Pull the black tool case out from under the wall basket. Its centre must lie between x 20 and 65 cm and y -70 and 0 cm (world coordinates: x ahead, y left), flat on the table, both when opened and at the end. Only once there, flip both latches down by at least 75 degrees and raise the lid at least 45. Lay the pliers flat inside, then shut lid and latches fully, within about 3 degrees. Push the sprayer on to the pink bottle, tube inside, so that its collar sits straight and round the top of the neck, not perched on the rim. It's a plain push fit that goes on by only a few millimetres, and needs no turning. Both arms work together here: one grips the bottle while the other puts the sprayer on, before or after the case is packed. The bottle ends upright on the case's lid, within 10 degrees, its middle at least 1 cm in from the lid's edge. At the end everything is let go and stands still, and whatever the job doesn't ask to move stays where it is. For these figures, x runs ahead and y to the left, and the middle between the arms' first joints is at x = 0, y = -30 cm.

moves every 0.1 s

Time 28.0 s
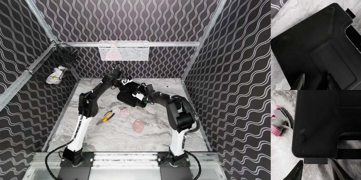C550 R501689369444579525544503590045 L476680405555578529545501411041

R489494508504498503474 L490551469482500510500
R490493506504498503485 L491551469482500510500
R492491506505498503489 L491551469482500510500
R497493504507498511489 L491551469482500510500
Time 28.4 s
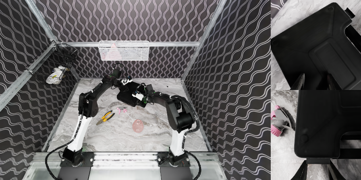C550 R501689368443578525544503590035 L475680405555578529545501411041

R502495502508499518489 L491551469482500510500
R504498500510499523490 L491552469482500510500
R504501499510499523490 L491552469482500510500
R504508497508499523490 L491551469482500510500
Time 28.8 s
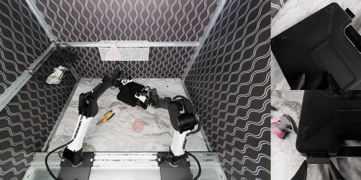C550 R501689368429562533544503590035 L475680405555578529545501411041

R504515495506499522490 L491551469482500510500
R504515496507499522490 L491551470482500510500
R503515496507499523490 L490551470482500510500
R503516496507499523490 L490551470482500510500
